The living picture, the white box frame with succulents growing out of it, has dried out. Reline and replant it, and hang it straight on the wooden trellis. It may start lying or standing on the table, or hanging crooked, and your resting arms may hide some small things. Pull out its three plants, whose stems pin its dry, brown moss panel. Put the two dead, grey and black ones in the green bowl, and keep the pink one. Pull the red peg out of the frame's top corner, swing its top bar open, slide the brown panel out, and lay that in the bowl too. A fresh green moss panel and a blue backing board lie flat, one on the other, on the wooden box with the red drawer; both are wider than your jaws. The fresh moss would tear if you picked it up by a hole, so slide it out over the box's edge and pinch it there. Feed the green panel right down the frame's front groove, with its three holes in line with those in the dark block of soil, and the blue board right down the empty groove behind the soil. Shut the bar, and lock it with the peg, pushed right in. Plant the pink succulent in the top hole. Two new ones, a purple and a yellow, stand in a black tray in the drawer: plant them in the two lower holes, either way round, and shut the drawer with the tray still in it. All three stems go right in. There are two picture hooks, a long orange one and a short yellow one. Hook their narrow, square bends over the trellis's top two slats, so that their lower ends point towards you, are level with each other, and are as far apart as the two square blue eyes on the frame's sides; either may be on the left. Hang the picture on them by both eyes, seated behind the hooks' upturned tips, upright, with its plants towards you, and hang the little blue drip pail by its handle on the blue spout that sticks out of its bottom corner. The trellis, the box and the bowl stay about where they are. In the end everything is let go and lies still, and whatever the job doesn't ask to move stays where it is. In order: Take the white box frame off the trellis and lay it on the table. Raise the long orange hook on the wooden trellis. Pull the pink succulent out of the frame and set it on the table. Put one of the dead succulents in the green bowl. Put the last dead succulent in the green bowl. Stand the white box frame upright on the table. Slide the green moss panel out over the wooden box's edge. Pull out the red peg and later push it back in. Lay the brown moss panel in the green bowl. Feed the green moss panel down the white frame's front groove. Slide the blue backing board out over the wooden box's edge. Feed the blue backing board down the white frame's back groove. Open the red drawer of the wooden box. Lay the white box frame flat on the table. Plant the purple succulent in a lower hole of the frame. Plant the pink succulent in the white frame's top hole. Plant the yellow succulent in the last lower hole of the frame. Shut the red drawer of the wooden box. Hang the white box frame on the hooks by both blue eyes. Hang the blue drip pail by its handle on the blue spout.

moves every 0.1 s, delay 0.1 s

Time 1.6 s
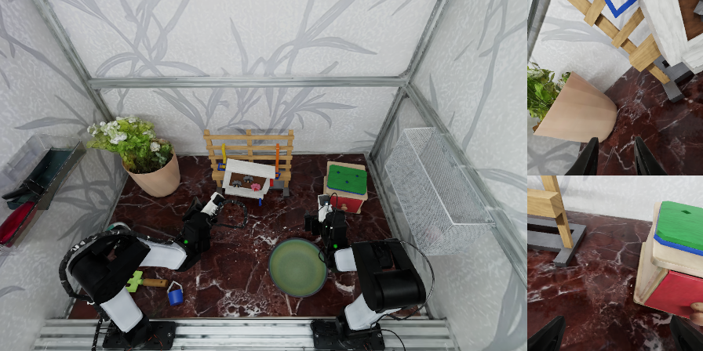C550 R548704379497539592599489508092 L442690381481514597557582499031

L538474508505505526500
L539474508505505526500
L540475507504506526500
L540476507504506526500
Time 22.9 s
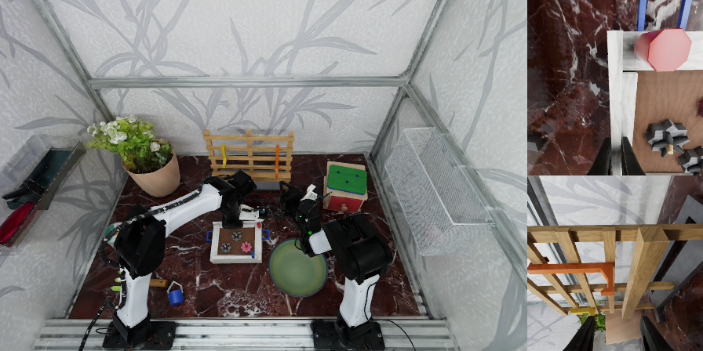C550 R512685394461505592502600496038 L470707366507599514500514401007

R499495501 L478522466484501509494
L477522466484500509494
L478520467484500509494
L478518468484500509494
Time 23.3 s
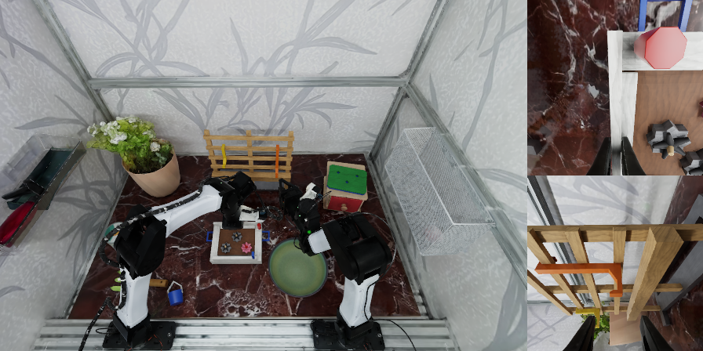C550 R511683394462503592502600498038 L470709365507599514500514401008

R500502500 L480515470485500509493
R500502500 L480515470486500508494
L481514471486500508494
L483510476488500508494
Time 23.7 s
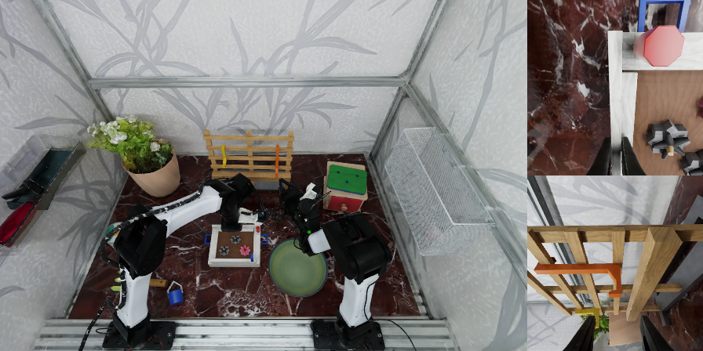C550 R511684394462503592502600498038 L468711362507600507501507400008

L486506481491500508493
L487502486495501507494
L488501488496502507494
L488501488496502507494
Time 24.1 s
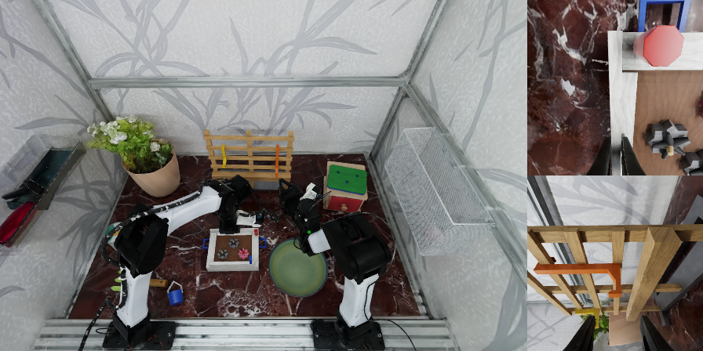C550 R511684394462503592502600498038 L467712361507600504502504400008

L489501488496502507494
L489501488496502507494
L489501488496502507494
L490501490497502506494
L492501493498502505494
L495501497499501503494
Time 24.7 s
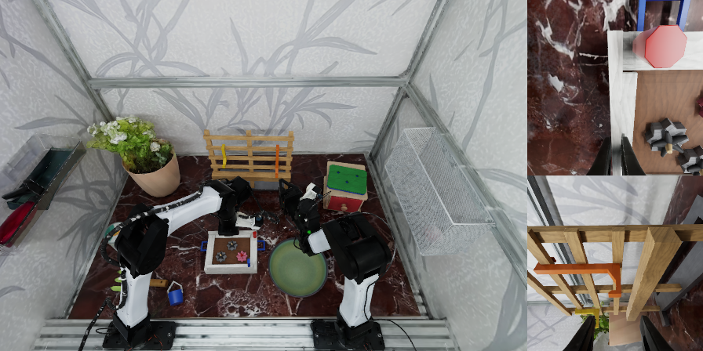C550 R511684394462503592502600498038 L465712358502600500501500400007

L497501501
L498501502
L498501502
L498501502
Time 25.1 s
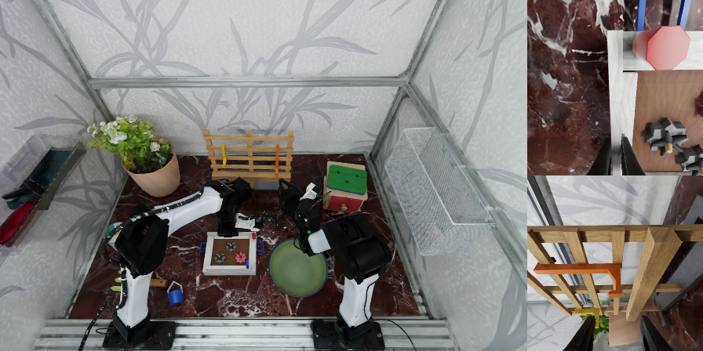C550 R511684394462503592502600498038 L465712358501600500500500400007

L498501502
L499501502
L499501502
L499500502
L499500502
L499501502
hold
R498500508501499501500 L500500501501500500524
R496499517502498501500 L500500501501500500524
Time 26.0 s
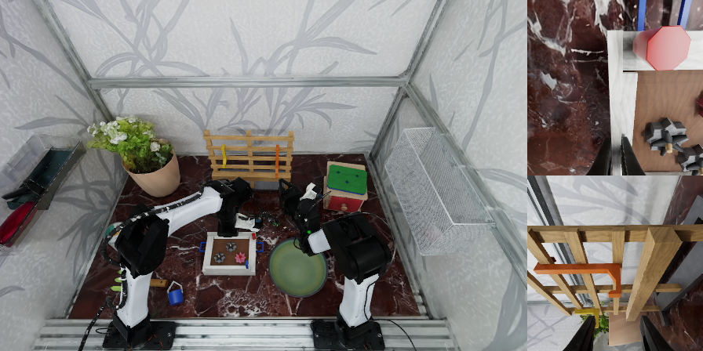C550 R511684395462503592502600498038 L462713356496600498498498400021

R493498523502498501500 L502500502501499499518
R491495524503498501500 L516493511505498492500
R494495519 L519484512505498490500
R497499515 L519477513506498490500
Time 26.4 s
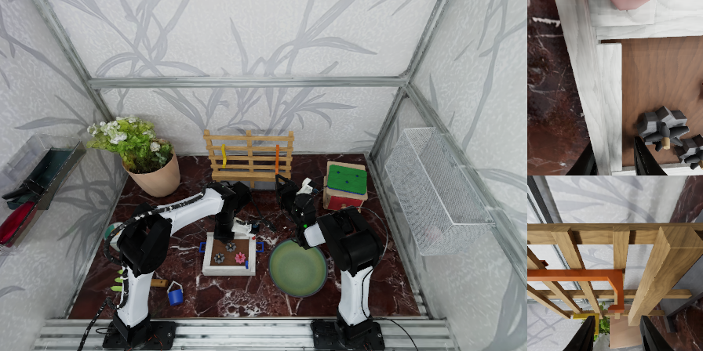C550 R508683402460499591501600501038 L460714355491600496498496400030

R500502509 L518473512505498490500
R501504506 L517470511505498491500
R502504504 L517473507505495491518
R502504503 L518476504505492492518
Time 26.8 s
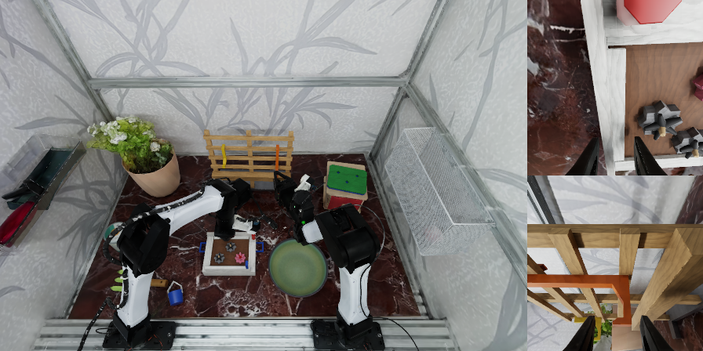C550 R507683403459499591501600501038 L461710356492600496499496400042

R502504503 L518477500505485492510
R503503503 L519474499506479491500
R502503503 L521471498507475491500
R502502502 L522469498508472491500
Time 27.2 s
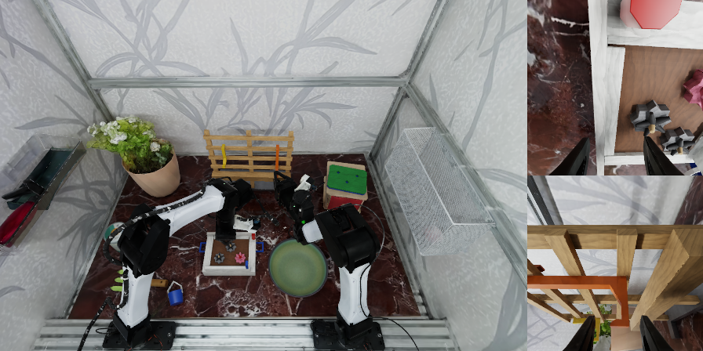C550 R507683404460500592501600500038 L462708352491599495516496401047

L522468497508470491500
L522470497508469491500
L521471497508469490500
L521472498508469490500
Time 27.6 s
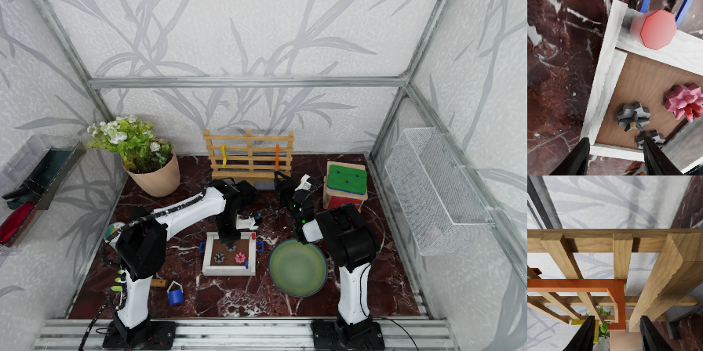C550 R507684404460501592501600500038 L463706349490599495538499407047

L520474497508469490500
L520476496507469491500
L519479495507469491500
L519481494506469492500
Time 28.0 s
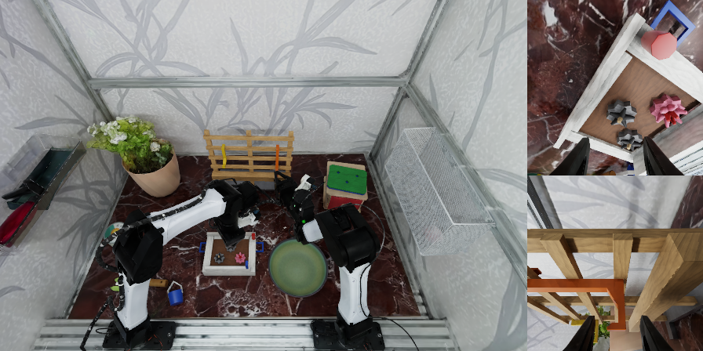C550 R507684404460501592501600500038 L466703346491600497564503423047

L518483494506469492500
L517485493506469492500
L516487492506468492500
L517488493506468492500
